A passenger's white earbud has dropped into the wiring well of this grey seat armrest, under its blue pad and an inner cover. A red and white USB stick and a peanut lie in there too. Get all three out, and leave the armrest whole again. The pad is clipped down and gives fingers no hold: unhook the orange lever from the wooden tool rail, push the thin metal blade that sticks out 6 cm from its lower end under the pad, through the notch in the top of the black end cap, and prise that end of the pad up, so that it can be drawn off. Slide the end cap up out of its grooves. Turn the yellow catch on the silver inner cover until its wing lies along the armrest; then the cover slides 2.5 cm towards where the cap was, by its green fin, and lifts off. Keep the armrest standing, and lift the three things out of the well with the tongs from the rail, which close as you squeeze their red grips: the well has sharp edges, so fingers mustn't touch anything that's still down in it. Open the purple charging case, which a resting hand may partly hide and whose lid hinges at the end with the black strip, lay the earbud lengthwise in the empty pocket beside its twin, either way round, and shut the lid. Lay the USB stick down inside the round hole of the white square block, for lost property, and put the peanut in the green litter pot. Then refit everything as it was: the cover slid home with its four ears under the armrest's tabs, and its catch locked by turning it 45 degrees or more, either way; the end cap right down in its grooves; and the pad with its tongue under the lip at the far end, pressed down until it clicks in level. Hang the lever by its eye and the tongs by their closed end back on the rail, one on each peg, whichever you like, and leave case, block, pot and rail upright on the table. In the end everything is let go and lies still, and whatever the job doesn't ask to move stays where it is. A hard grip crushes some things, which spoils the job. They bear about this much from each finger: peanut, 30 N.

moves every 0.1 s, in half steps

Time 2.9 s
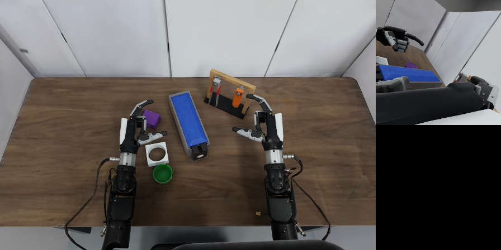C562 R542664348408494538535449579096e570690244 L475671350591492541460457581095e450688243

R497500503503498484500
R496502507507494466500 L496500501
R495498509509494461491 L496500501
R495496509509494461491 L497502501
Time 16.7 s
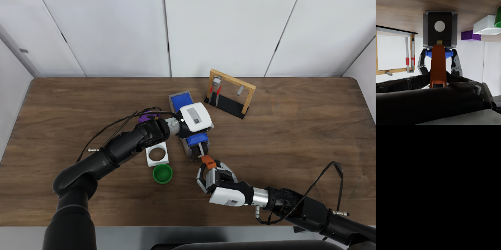C562 R517674311471527592405502470023e615668257 L506684341498600508595499531065e427654290

L497500503500498500460
L497500503500498500460
L501492498
L502484494496500499490
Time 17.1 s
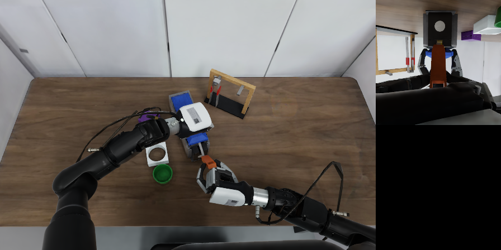C562 R517674311471527592405502470023e615668257 L506684340498600507595500531065e427654290

R502502492496498499490 L502490486
R504504487490498497490e504500487 L504496482
R507494471484498497490e514494482 L505490485502498501490
R514484458482500496490 L504482487506500502490
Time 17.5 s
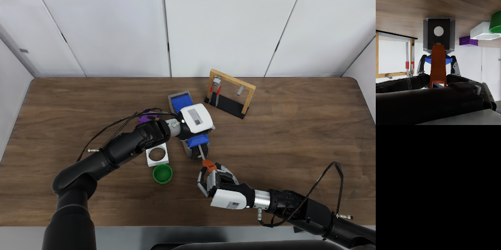C562 R518674307471534590405503469023e616668255 L507682338498600506595500531065e427654291

R519474462485504499490 L503460490508500502490
R520472471489508501490 L502444494510500503490
R520474511502516507490 L477450501508502501490
R519476546513522511490 L450466505507502498490
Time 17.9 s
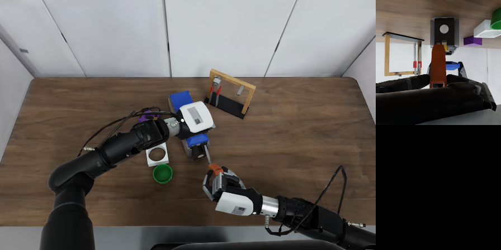C562 R522670306478536591403501476023e619666251 L505675336496599511595500530065e425651291

R514484549512520508490 L448486506
R512488548506518506490 L441506506
R513486550504520506490 L439520499
R516484560505522504490 L426528501
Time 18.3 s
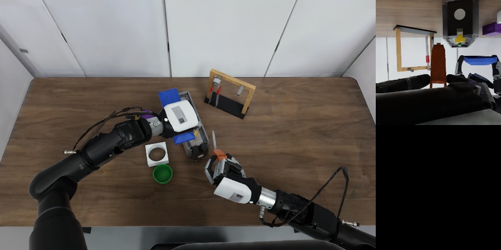C562 R525668315490531594401499490023e616669252 L494676337497599513595499530065e416649287

R509486543505516504490 L443522500
R510488545501516503490 L442520502
R512490552495520503490 L437520501502500501490
R515488564492522504490 L425522503e442472464
